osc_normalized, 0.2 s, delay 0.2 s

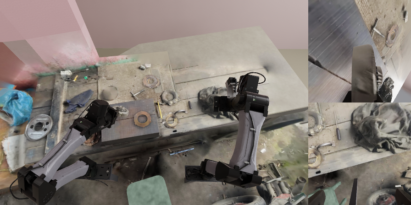R 270 -362 299, 44 -2 -90, -4 -100 0, 92. L 280 178 173, 60 -28 -75, 68 -30 66, 23. Camera -95 -46 976, 48 2 -87, 2 -100 -1

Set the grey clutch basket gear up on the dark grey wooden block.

[0.000, 0.000, 0.000, 0.000, 0.000, 0.000, -1.00, 0.016, 0.005, -0.020, -0.027, -0.084, 0.011, 0.23]
